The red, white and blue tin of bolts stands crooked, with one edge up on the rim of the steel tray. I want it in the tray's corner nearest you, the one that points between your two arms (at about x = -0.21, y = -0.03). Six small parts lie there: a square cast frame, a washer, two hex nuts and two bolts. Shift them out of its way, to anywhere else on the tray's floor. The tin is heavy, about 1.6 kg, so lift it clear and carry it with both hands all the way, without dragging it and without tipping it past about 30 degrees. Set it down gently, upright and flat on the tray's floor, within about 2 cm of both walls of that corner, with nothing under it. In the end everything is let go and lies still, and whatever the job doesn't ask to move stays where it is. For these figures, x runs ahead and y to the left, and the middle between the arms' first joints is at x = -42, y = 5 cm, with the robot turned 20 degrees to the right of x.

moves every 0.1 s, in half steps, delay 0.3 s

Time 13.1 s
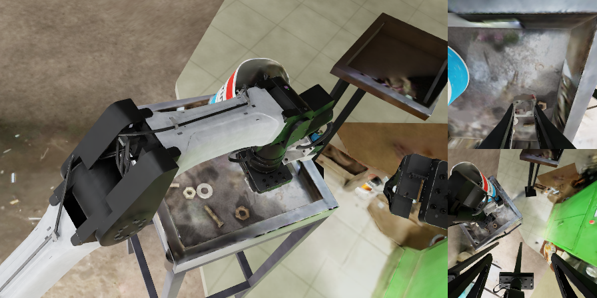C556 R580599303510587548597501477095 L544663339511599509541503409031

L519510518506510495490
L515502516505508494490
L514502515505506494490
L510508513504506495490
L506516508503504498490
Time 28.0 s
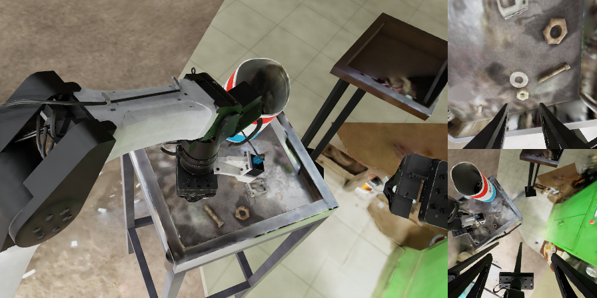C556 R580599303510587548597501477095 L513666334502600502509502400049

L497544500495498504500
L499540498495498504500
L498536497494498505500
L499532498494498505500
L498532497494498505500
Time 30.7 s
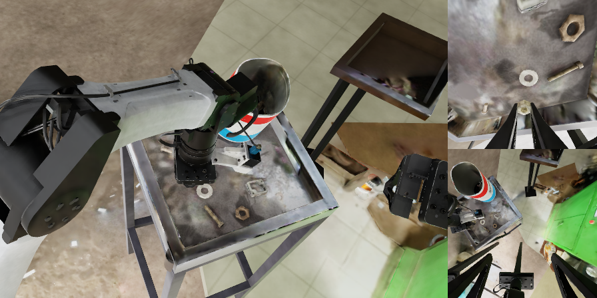C556 R580599303510587548597501477095 L509665340500600500513500401021

L497504510503510498490
L499514508503510498490
L496520508503508498490
L496522505502506499490
L496522505
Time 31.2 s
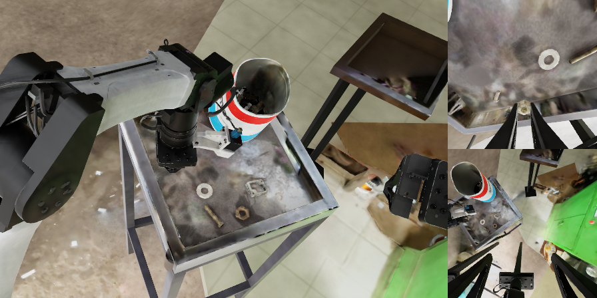C556 R580599303510587548597501477095 L504665345500600500513500401021

L501522504
L500524503
L500524500
L499522498
L499514498
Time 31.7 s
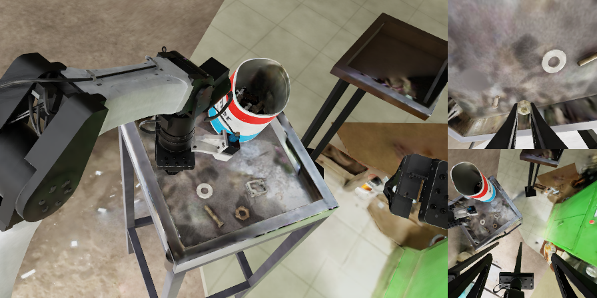C556 R580599303510587548597501477095 L504669345501600501512501401021

L500510500
L500506500
L499506498
L499506498
L499506498
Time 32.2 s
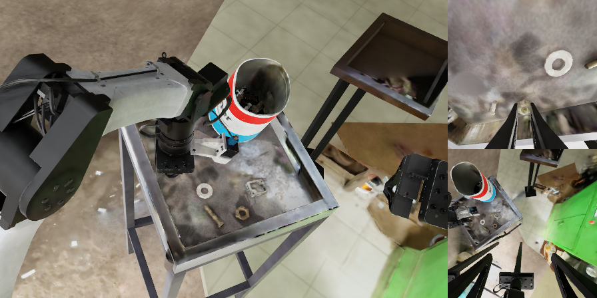C556 R580599303510587548597501477095 L504671345501600502512501401021

L498506497
L499504498
hold
hold
hold
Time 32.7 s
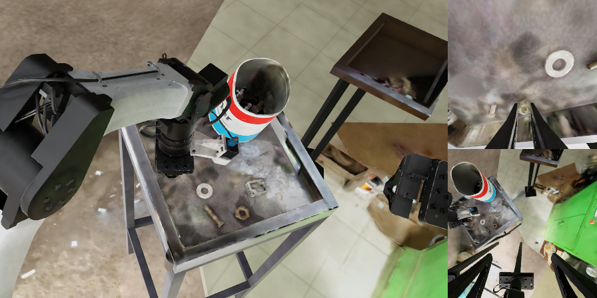C556 R580599303510587548597501477095 L504672345501600501510501401021

hold
L500498500500500500514
L500498500500500500514
L500498500500500500512
hold
hold
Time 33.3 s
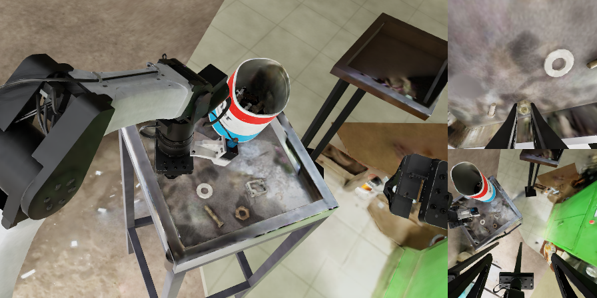C556 R580599303510587548597501477095 L504672345501600501510501400033

hold
L500476500
L500452500
L515432493501506494500
L530420487500512487500
L554436469500520477507
L574446459500528470507
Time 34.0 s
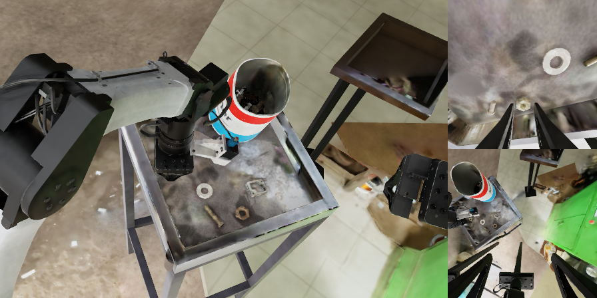C556 R580599303510587548597501477095 L504670345501600500509500400033

L568458463502524473505
L574468461501528469506
L576474462502528466505
L564474471503524470500
L574470469505526466505
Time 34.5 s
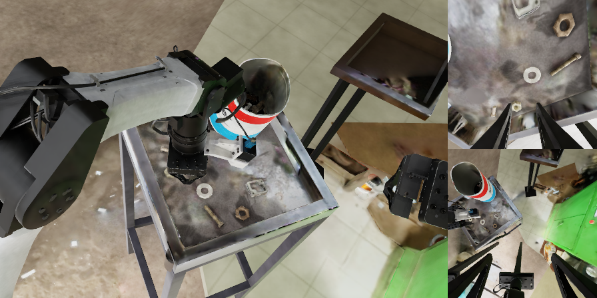C556 R580599303510587548597501477095 L513665340511599497496497400042

L586466464504530462505
L571468471505524466500
L579466468505526464505
L583468464504530462505
L571468471505524466500
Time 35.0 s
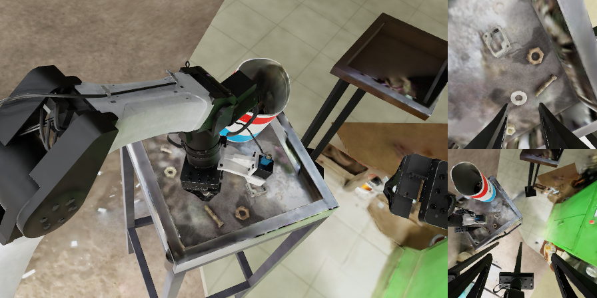C556 R580599303510587548597501477095 L523666334523597492483496402048

L573472470505526466500
L567482472502526466500
L551484478502520473500
L538500484501514479500
L526516488500508487500
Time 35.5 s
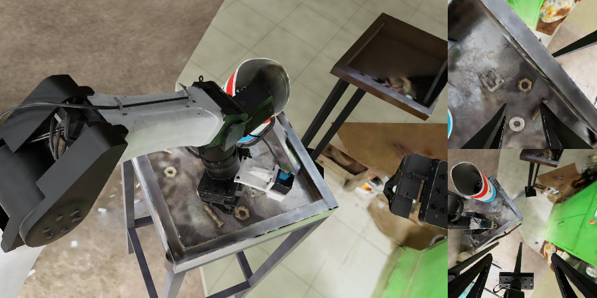C556 R580599303510587548597501477095 L535665329538592487467500406053

L520524490500506490500
L518522491500504493500
L516522491501504494500
L514518492501504494500
L512518493501504494500
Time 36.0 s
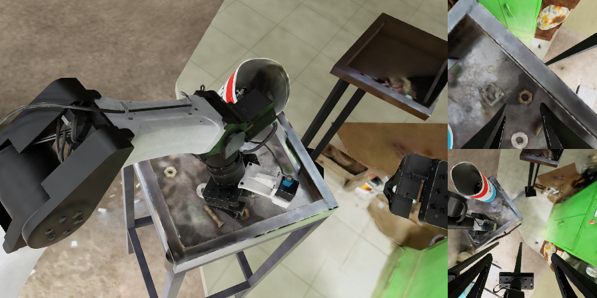C556 R580599303510587548597501477095 L538668328543589486463503407053

L511518494501504494500
L511520494501504494500
L511516494499504496500
L511512494499504496500
L511504494499502496500
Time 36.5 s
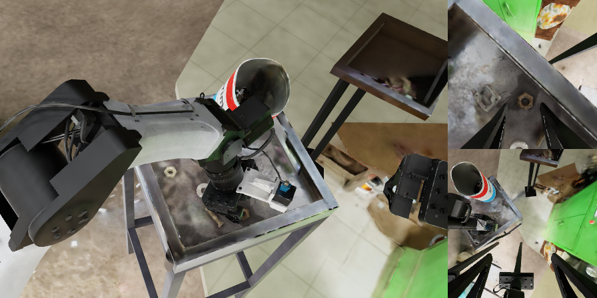C556 R580599303510587548597501477095 L538671327544589486462504407053

L511500494501502494500
L510500493
L510500493
L505500494
L502500493
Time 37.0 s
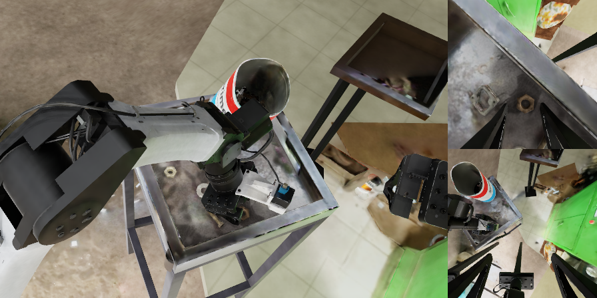C556 R580599303510587548597501477095 L539672328544589486462504408053

L501500494
L499502496
L498502497
L496502498
L494502499
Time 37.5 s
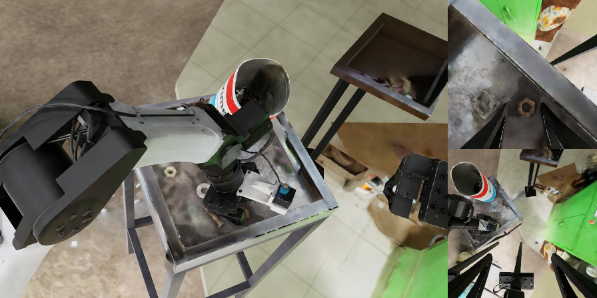C556 R580599303510587548597501477095 L540672327546587485461505408053

L494502499
L494502499
L494502499
L494502499
L497502500
L497500500
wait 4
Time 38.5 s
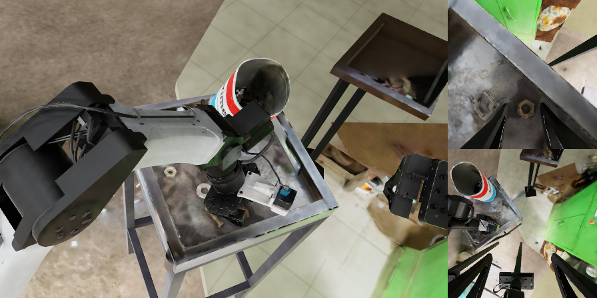C556 R580599303510587548597501477095 L540672327546588486461505408053

L497500500498500501460
L497502500498500501460
L500500507502500499465
L503498510503500498475
L503500510502500499475
L503498510502500499475
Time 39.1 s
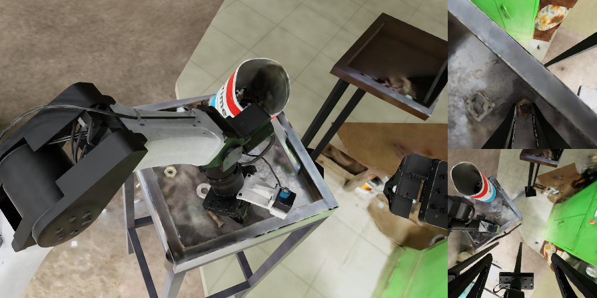C556 R580599303510587548597501477095 L540673325545588484461503408025

L503480508
L505460504
L531442514507500500490
L558424526510500497490
L584428541515498496490
L585458536510496500490
L567492525505494506490
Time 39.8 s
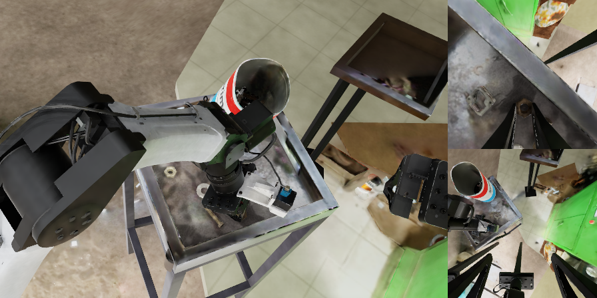C556 R580599303510587548597501477095 L541668328542590487461505408025

L537506512499494508490
L525516506498494504490
L522516506
L526520508500496497490
L532518509
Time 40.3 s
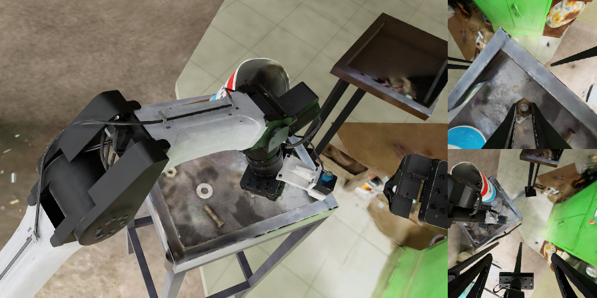C556 R580599303510587548597501477095 L553664334540591495462511408025

L530512507502498493490
L530504507503500490490
L528500507502500489490
L525506503502500489490
L521512501500500490490
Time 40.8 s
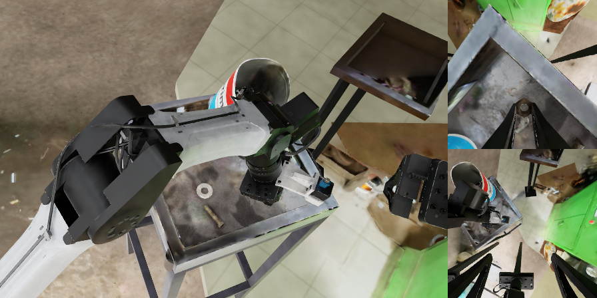C556 R580599303510587548597501477095 L553669335537593495462510408025

L517516499498500491490
L519510498498500491490
L520504500498500491490
L519502498497500492490
L516502498497500492490
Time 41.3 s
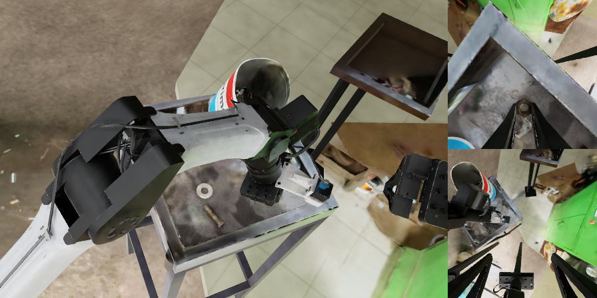C556 R580599303510587548597501477095 L554671335538592497463512408025

L516502498497500492490
L516502498497500492490
L515500496496500495490
L512500496496500495490
L511496494
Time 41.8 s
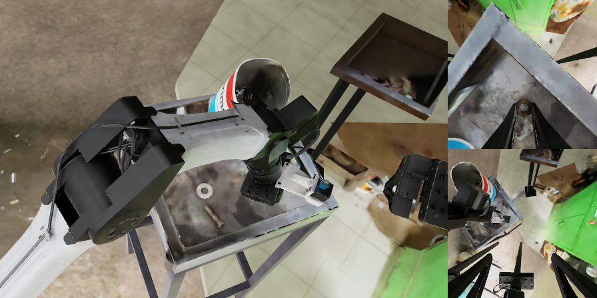C556 R580599303510587548597501477095 L555671336539592497463513408025

L510492497
L506494498
L504494499
L504494502
L502496503
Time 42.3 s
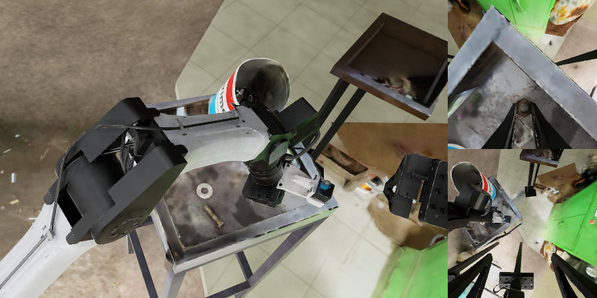C556 R580599303510587548597501477095 L556672335540591496463512408025

L502496503
L501496502
hold
hold
hold
